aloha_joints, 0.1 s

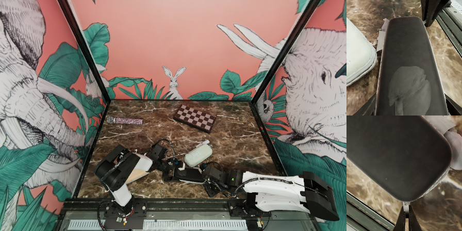R joints 67 66 29 -35 3 36, 91 -106 27, 16 26 -95, 52 -85 -14, 5. L joints -34 96 28 8 49 51, 165 37 17, -16 -82 -55, -99 17 3, 76. Camera -129 87 894, 63 -2 -78, 0 -100 2
[-0.591, 1.679, 0.491, 0.148, 0.860, 0.893, 0.82, 1.167, 1.148, 0.508, -0.609, 0.058, 0.622, 0.05]

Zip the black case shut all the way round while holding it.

[-0.584, 1.680, 0.487, 0.140, 0.837, 0.926, 0.38, 1.023, 1.139, 0.494, -0.613, -0.100, 0.227, 0.00]
